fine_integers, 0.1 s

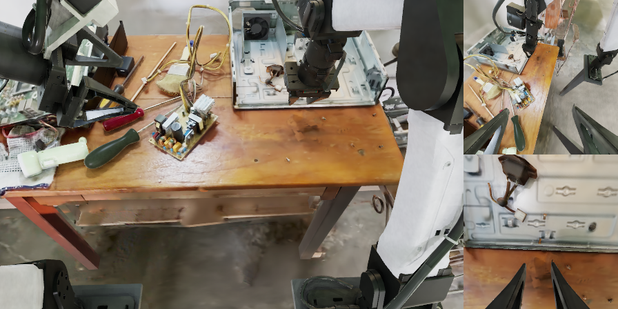R 423 -178 42, 23 3 -97, 5 -100 -2, 35. L 249 130 251, 24 -78 -58, -95 -31 2, 91. Camera -82 0 548, 58 -4 -81, -4 -100 2
42313,-17769,4155,-30951,-759,-3570,3471,24864,12957,25121,19347,-13962,9881,9090

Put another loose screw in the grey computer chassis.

38629,-16901,5779,-31126,-1413,-3046,3541,24836,12929,25145,19337,-13961,9880,9179
